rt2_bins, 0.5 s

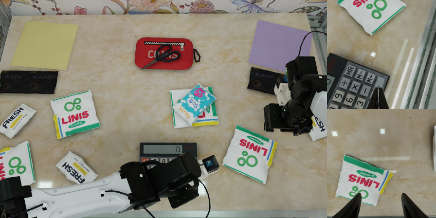R 296 -307 98, 6 1 -100, -4 -100 -1, 60. L 152 -64 76, 21 -51 -83, -92 -38 0, 0. Camera -8 1 864, 42 1 -91, 0 -100 -1

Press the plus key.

0 117 154 128 126 133 200 87 119 148 83 161 142 128 255
